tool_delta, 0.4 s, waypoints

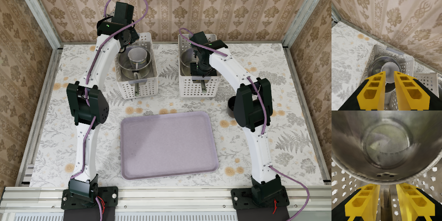R 144 875 641, -2 97 25, 100 0 6, 33. L -167 746 743, -8 75 66, 87 -27 41, 16. Camera 956, 0 88 48, 100 0 0

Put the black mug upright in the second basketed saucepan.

R521505382504519508501 L500500500500500500499
